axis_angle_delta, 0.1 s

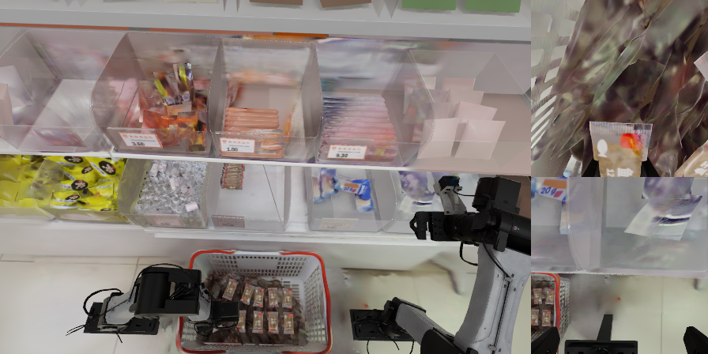R 200 -445 183, 45 0 -89, 2 -100 1, 95. L 21 150 -280, 1 -1 -100, 44 -90 1, 30. Camera -104 -8 838, 55 -1 -83, 2 -100 2

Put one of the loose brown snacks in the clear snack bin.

left position: 0.0 -1.1 2.0; rotation: -1.00 0.01 -0.01 3.7; gripper: 2.3
